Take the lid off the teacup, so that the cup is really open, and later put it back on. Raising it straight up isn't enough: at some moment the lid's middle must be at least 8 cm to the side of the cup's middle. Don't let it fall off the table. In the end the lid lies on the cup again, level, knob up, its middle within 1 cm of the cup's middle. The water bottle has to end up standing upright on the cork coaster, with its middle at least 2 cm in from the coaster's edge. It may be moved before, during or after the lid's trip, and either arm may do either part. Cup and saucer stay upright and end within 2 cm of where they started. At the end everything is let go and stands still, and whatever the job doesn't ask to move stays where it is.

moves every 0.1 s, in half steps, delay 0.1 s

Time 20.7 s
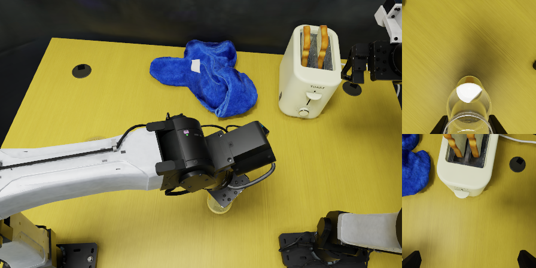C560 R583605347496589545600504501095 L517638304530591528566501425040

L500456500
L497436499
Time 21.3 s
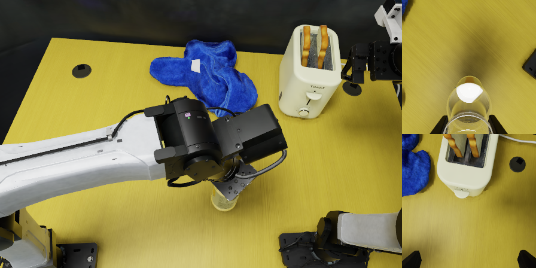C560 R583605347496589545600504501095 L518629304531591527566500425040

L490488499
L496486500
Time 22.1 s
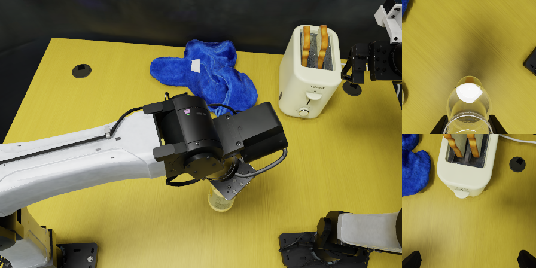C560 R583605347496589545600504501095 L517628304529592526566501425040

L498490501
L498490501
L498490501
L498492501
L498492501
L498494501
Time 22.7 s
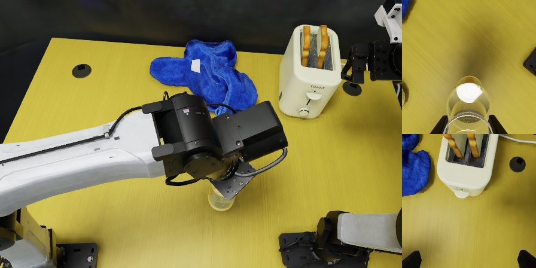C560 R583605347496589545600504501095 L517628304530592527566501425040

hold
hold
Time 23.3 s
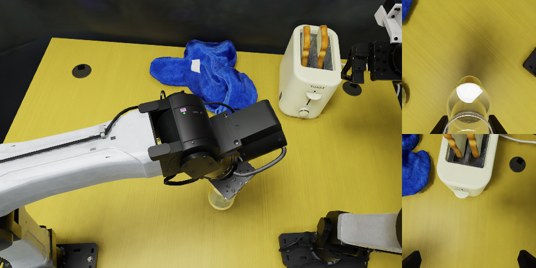C560 R583605347496589545600504501095 L517627304530591527566501425040

L439504500
L423508501
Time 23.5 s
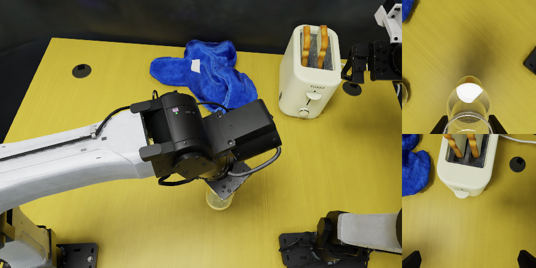C560 R583605347496589545600504501095 L512626304530591528566501425040

L405510503500494500500
L396512504498490501500
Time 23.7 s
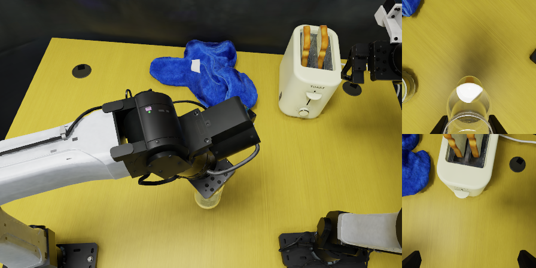C560 R583605347496589545600504501095 L504625304530591529567501426040

L385514508498486501500
L378514513498486501500
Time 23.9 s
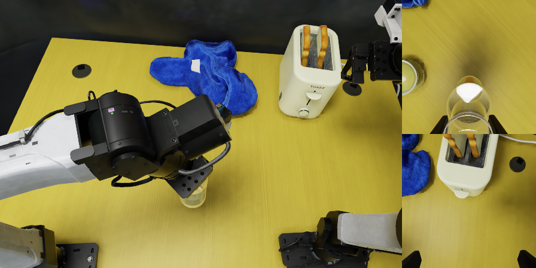C560 R583605347496589545600504501095 L495625305530590531571500429040

L374520518496486505500
L371522520494486506500
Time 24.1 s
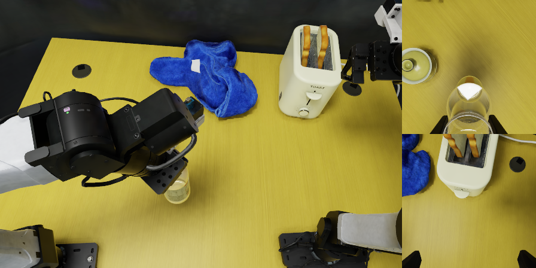C560 R583605347496589545600504501095 L484624307530589534575500434040

L375524526493488507500
L376526528491490508500
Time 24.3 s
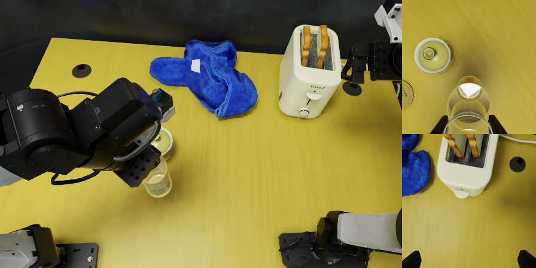C560 R583605347496589545600504501095 L472623311527589537579500439040

L385526539491492508500
L394528545490496506500
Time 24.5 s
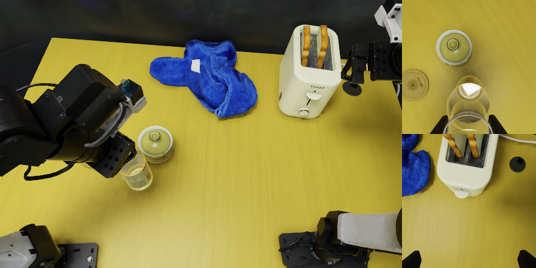C560 R583605347496589545600504501095 L461623315524589539584501446040

L408528560489500505500
L419528570488502503500
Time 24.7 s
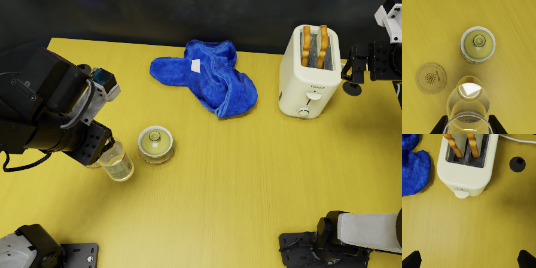C560 R583605347496589545600504501095 L450623321519589541588503453040

L435528574488506500500
L446524576493508497500
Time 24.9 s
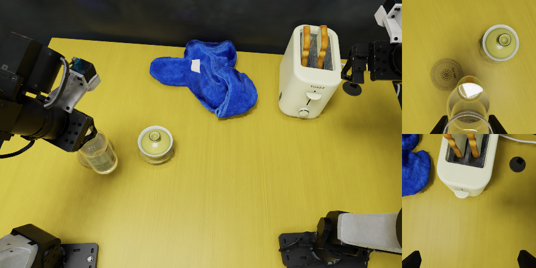C560 R583605347496589545600504501095 L441626326515591538590503457040

L463518573499514494500
L471518570502516492500
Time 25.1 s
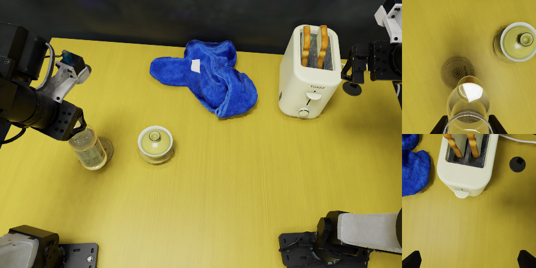C560 R583605347496589545600504501095 L435628331514592536591503458040

L487526555502516492500
L498534542502516492500
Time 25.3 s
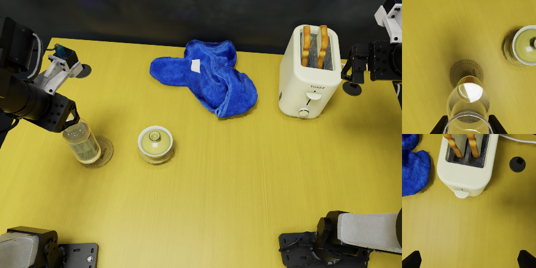C560 R583605347496589545600504501095 L431629336514592536590503457040

L511534526502514492500
L516540514499512491500
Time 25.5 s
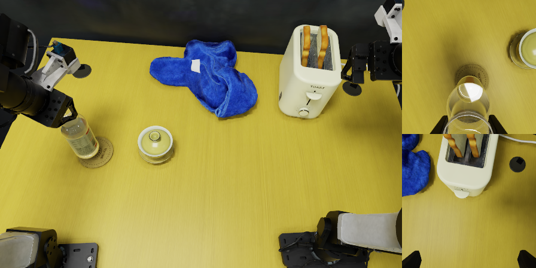C560 R583605347496589545600504501095 L431630338515591538589504455040

L517544508496508490500
L516542507496506490500
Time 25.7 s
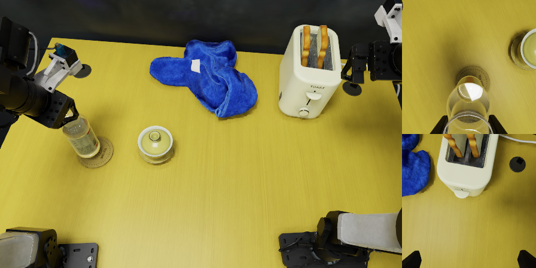C560 R583605347496589545600504501095 L431632338516591537588504453040

L514532508496504490522
L513524506497504492522
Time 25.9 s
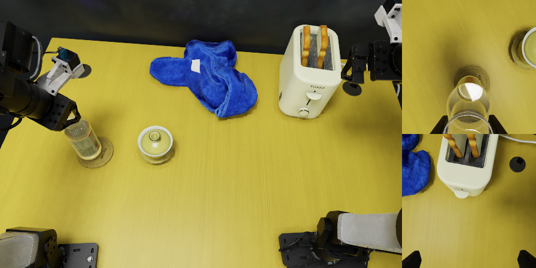C560 R583605347496589545600504501095 L431634338516591537588504453048

L513518506497504492513
L513522501495504492500
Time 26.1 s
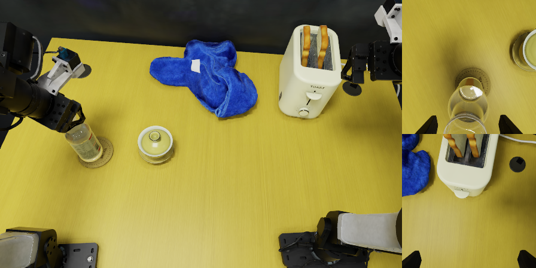C560 R583605347496589545600504501095 L431633339516591539588504453061

L512522497493504493500
L512522497493504493500
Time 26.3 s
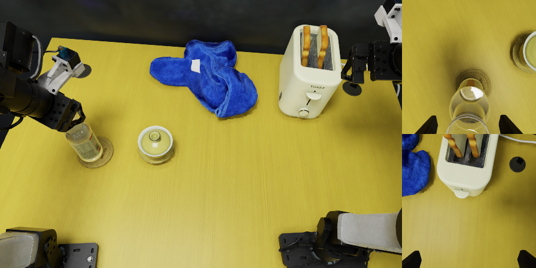C560 R583605347496589545600504501095 L432634339517591539588504453061

L508506490493504493510
L500486486494502494510
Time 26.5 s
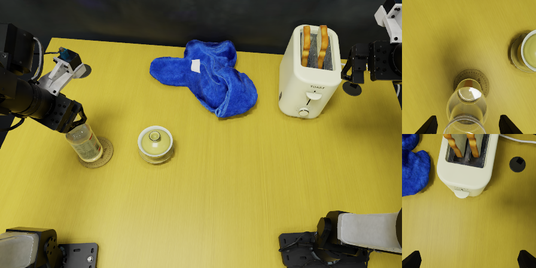C560 R583605347496589545600504501095 L432634339519591538588502452066

L492456476496502498514
L487430468497502499509
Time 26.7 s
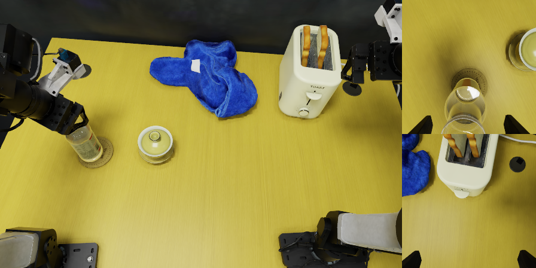C560 R583605347496589545600504501095 L432634338519591536588500452075

L488418465499502498505
L488422458
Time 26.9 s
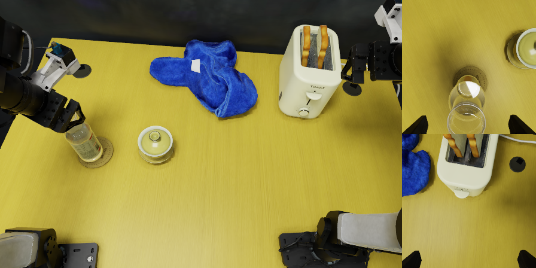C560 R583605347496589545600504501095 L430626338519590538588501453079

L490444457494502499500
L494460461493502500500
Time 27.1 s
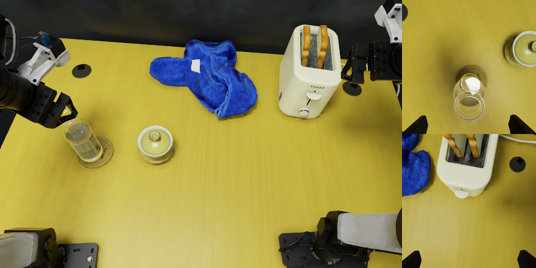C560 R583605347496589545600504501095 L429621336519590539588502453080

L498478471493502500500
L502486477494502499500
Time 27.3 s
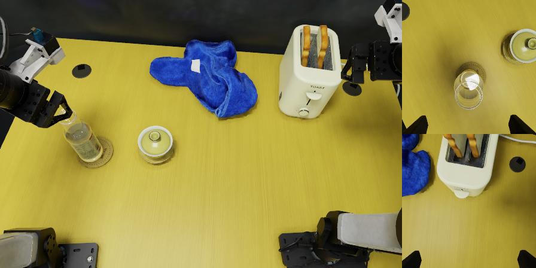C560 R583605347496589545600504501095 L429619334519591538588501452080

L502492485
L501492490
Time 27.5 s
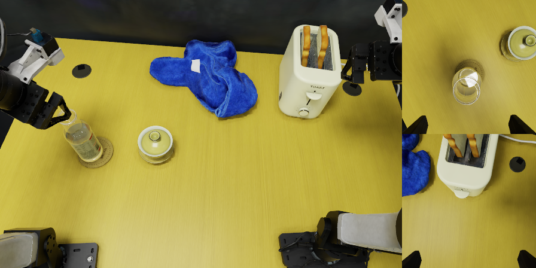C560 R583605347496589545600504501095 L429619333520591536588500452080

L502490492
L502490492
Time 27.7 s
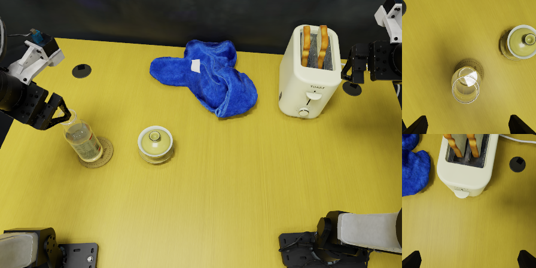C560 R583605347496589545600504501095 L429619332520591536588500452080

L501490494
L501494497
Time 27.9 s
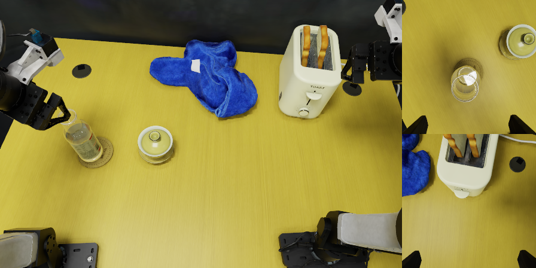C560 R583605347496589545600504501095 L429618332520591536588500452080

L501496497
hold
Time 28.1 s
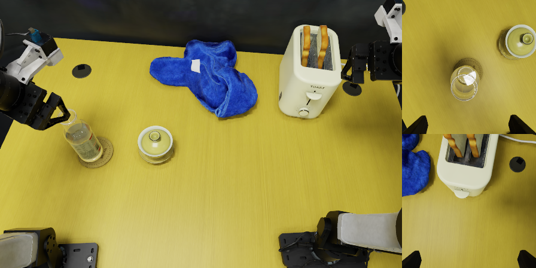C560 R583605347496589545600504501095 L429618332520591536588500452080

hold
hold
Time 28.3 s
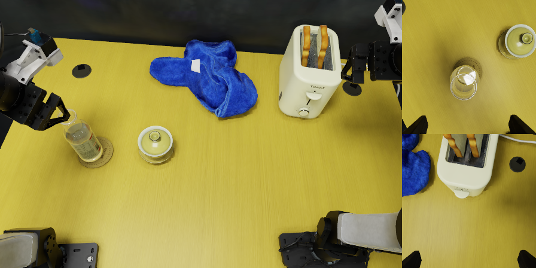C560 R583605347496589545600504501095 L429618332520591536588500452080

hold
hold
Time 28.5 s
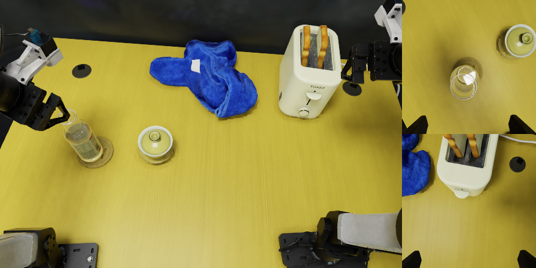C560 R583605347496589545600504501095 L429618332520591536588500452080

hold
hold
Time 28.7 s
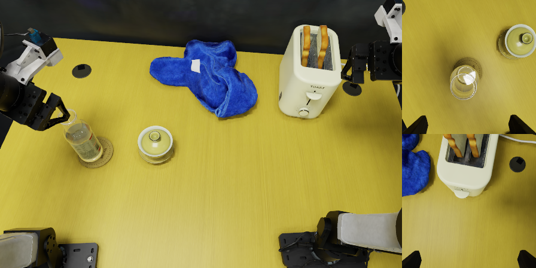C560 R583605347496589545600504501095 L429618332520591536588500452080

hold
hold
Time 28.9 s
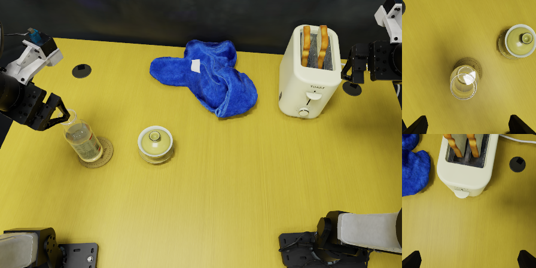C560 R583605347496589545600504501095 L429618332520591536588500452080

hold
hold
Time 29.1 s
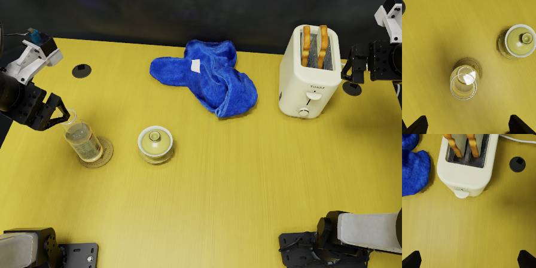C560 R583605347496589545600504501095 L429618332520591536588500452080

hold
hold
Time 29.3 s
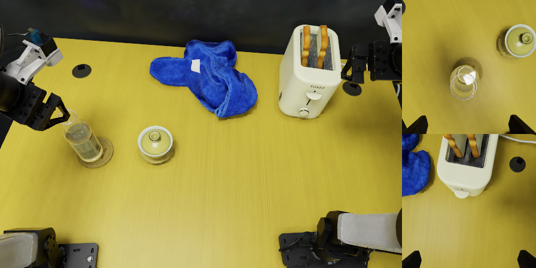C560 R583605347496589545600504501095 L429618332520591536588500452080

hold
hold
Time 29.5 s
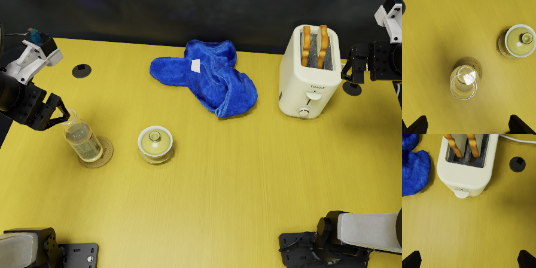C560 R583605347496589545600504501095 L429618332520591536588500452080

done
